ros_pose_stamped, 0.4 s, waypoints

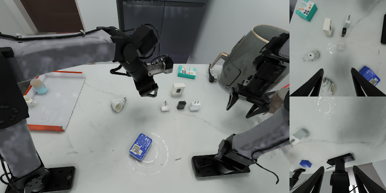R 160 -400 126, -27 19 -94, -53 -85 -2, 70. L 269 -74 152, 9 -47 -88, -98 -19 1, 70. Camera -84 -2 563, 60 -8 -79, -9 -100 4
right_pose: {position: {x: 0.1596, y: -0.3996, z: 0.1259}, orientation: {x: -0.948, y: 0.268, z: 0.159, w: 0.057}}
right_gripper: {position: 0.0703}
left_pose: {position: {x: 0.2694, y: -0.0742, z: 0.1517}, orientation: {x: 0.749, y: -0.615, z: 0.189, w: 0.158}}
left_gripper: {position: 0.0696}

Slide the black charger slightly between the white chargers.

right_pose: {position: {x: 0.1596, y: -0.3997, z: 0.1258}, orientation: {x: -0.948, y: 0.268, z: 0.160, w: 0.056}}
right_gripper: {position: 0.0700}
left_pose: {position: {x: 0.2688, y: -0.1183, z: 0.1309}, orientation: {x: 0.728, y: -0.639, z: 0.184, w: 0.167}}
left_gripper: {position: 0.0519}
